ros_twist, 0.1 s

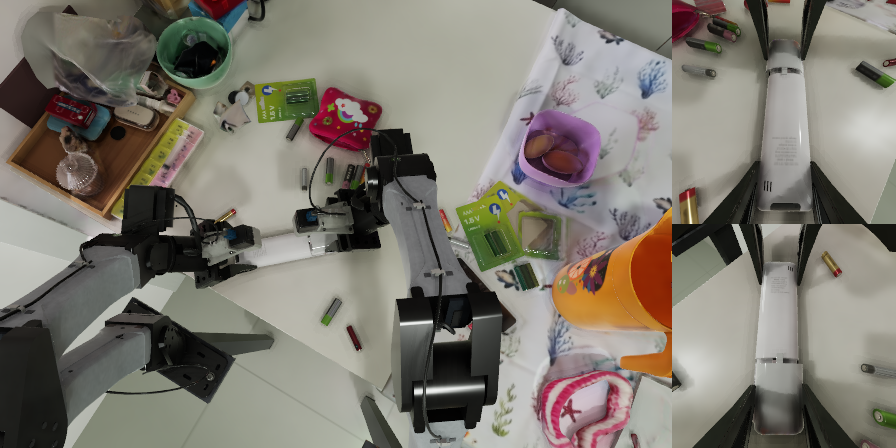R 298 92 23, -41 46 -79, 75 66 -1, 47. L 201 200 13, 46 -55 -70, -76 -65 2, 48. Camera 155 -8 758, 22 13 -97, 49 -87 0

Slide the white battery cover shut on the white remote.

right_twist: {linear: {x: 0.000, y: 0.000, z: 0.000}, angular: {x: 0.02, y: -0.02, z: 0.01}}
right_gripper: {position: 0.001}
left_twist: {linear: {x: 0.000, y: 0.000, z: 0.000}, angular: {x: 0.00, y: 0.00, z: 0.00}}
left_gripper: {position: 0.004}
